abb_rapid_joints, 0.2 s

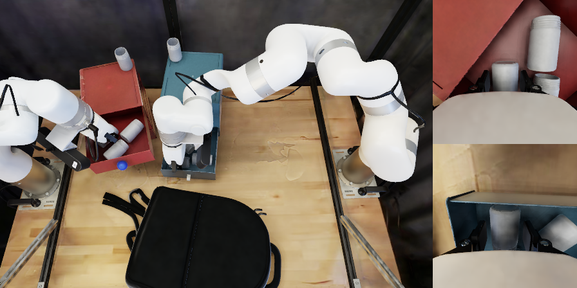R joints -23 39 23 88 -13 50 -174, 48 69 41, -8 3 -100, 99 -8 -8, 51. L joints 11 -44 -2 20 12 58 131, 89 271 174, 22 -7 -97, -60 -80 -7, 49. Camera -328 -54 946, 43 -1 -90, -4 -100 -1
T_ROB_R: MoveAbsJ [-23.0,39.1,23.1,87.7,-13.0,50.2,-173.7], vmax, fine, tool0;
T_ROB_R: g_MoveTo 51.0;
T_ROB_L: MoveAbsJ [11.1,-43.7,-1.9,20.3,11.8,58.1,131.3], vmax, fine, tool0;
T_ROB_L: g_MoveTo 48.9;

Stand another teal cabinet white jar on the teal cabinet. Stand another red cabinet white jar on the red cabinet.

T_ROB_R: MoveAbsJ [-22.9,39.5,22.9,87.7,-13.1,50.1,-173.6], vmax, fine, tool0;
T_ROB_R: g_MoveTo 49.7;
T_ROB_L: MoveAbsJ [11.2,-43.7,-1.9,19.9,11.8,57.8,131.1], vmax, fine, tool0;
T_ROB_L: g_MoveTo 47.6;
